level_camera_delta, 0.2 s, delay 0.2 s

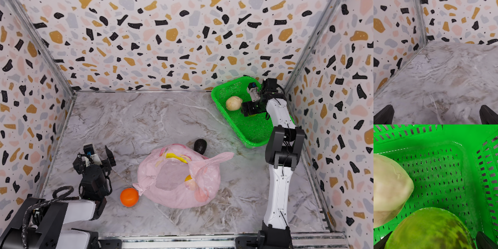R 331 886 696, -14 87 48, 96 0 28, 90. L -356 802 408, -39 18 90, 92 9 38, 94. Camera 924, 1 83 56, 100 -1 0

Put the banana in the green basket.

R473425462496485497501 L500500500
